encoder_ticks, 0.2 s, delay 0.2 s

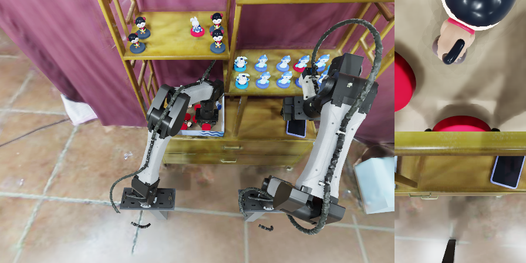R joints -23 64 91 -91 -10 -20, 197 -279 316, 46 0 -89, 0 -100 0, 93. L joints -33 127 96 -61 1 -29, 340 2 20, -5 1 -100, -8 -100 -1, 44. Camera -196 17 839, 52 3 -85, 2 -100 -2
1790,2777,3081,1013,1929,1817,93,1670,3498,3140,1351,2060,1722,44

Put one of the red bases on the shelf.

1790,2777,3081,1013,1929,1817,93,1737,3349,3114,1338,2156,1780,42
